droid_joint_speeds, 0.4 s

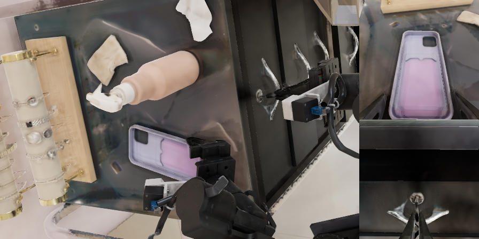R joints 47 132 60 70 -23 0, 332 227 783, 34 94 -2, 94 -34 -1, 4. L joints 8 67 53 -32 -37 -32, 294 378 901, 46 69 -56, 83 -56 -1, 88. Camera 421 -149 1543, -6 62 -79, -45 -72 -53

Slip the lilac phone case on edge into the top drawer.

[-0.01, -0.02, -0.05, 0.03, -0.01, 0.00, 1.00, 0.01, -0.01, -0.01, 0.01, 0.01, 0.02, 0.25]
